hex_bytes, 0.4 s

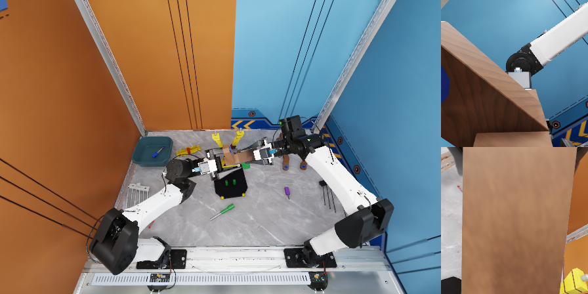R 91 546 415, -94 35 0, -23 -60 76, 47. L 43 477 350, 94 -34 0, 22 61 -76, 57. Camera 876, -1 76 64, 100 1 0

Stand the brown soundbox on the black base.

800800800800800800FF17F88067FB8008008006F4
